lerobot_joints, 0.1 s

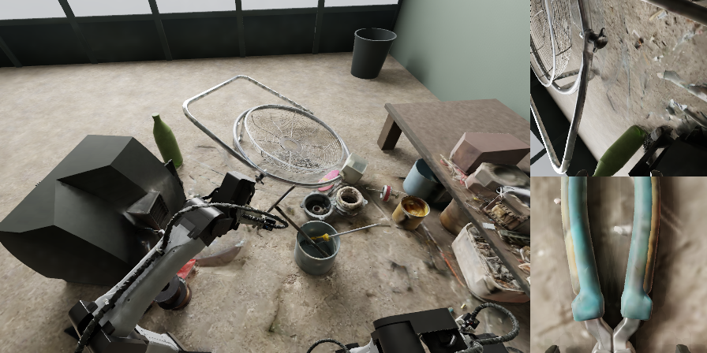R joints -83 91 36 -11 -13 -28, 77 -534 14, 28 -36 -89, -79 -61 0, 65. L joints -35 86 94 -56 -24 89, 357 60 323, 74 -3 -67, -61 41 -68, 34. Camera -64 -39 884, 68 3 -73, 3 -100 -2
{"right_j1.pos": -82.8, "right_j2.pos": 90.6, "right_j3.pos": 36.0, "right_j4.pos": -11.3, "right_j5.pos": -13.3, "right_j6.pos": -27.8, "right_grip.pos": 70, "left_j1.pos": -35.5, "left_j2.pos": 85.9, "left_j3.pos": 94.1, "left_j4.pos": -55.5, "left_j5.pos": -23.8, "left_j6.pos": 88.9, "left_grip.pos": 37}

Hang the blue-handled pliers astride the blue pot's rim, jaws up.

{"right_j1.pos": -82.2, "right_j2.pos": 92.2, "right_j3.pos": 36.0, "right_j4.pos": -11.3, "right_j5.pos": -12.3, "right_j6.pos": -27.6, "right_grip.pos": 70, "left_j1.pos": -34.6, "left_j2.pos": 85.9, "left_j3.pos": 91.6, "left_j4.pos": -57.3, "left_j5.pos": -23.9, "left_j6.pos": 89.4, "left_grip.pos": 37}
